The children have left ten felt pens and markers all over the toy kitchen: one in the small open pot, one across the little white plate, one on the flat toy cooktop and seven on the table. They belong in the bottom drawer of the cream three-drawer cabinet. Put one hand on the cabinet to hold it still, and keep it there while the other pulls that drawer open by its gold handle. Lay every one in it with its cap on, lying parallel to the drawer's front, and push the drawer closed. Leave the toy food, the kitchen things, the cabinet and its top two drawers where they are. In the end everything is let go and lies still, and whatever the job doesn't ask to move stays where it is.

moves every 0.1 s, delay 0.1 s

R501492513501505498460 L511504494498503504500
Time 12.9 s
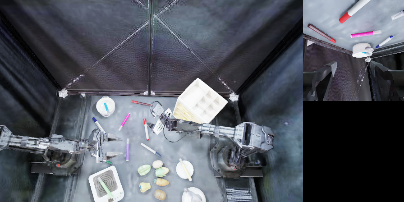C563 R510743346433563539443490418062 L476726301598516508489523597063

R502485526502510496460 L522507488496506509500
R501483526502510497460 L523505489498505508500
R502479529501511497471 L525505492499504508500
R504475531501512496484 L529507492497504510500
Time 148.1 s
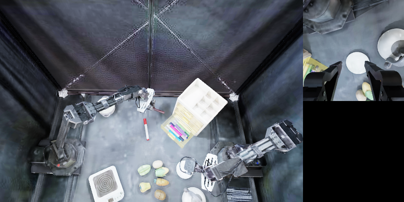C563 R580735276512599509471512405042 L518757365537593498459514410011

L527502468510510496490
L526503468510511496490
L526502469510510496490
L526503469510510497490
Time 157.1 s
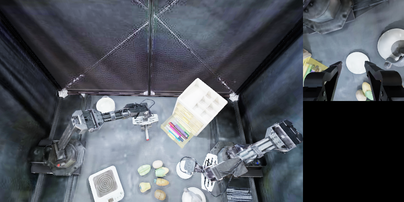C563 R580735276512599509471512405042 L503781341503599486401500483013

L510458505505494482490
L514458505507492477490
L514461504507492476490
L514464504506492476490
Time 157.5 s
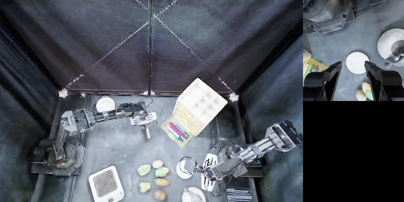C563 R580735276512599509471512405042 L506772340521598492404518478013

L515464502505492476490
L510473504503494484490
L505481504502497492490
L502488503501499496490
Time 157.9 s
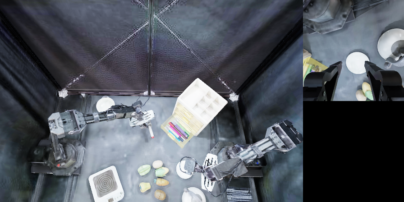C563 R580735276512599509471512405042 L510764340541591499413539472013

L501490503
L501489503
L501489504
L501491503
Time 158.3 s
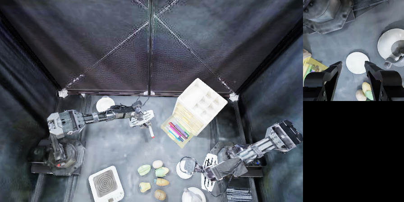C563 R580735276512599509471512405042 L510763340543590499413541472013

L500495503
L500497503
L499499503
hold
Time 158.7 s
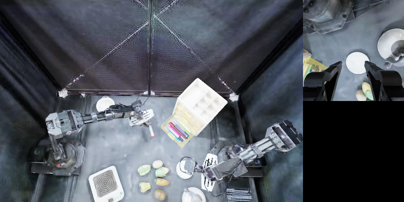C563 R580735276512599509471512405042 L510762341544590500414542472013

hold
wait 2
L515497496501496500490
L529494493502490500490
L531495491502492499490
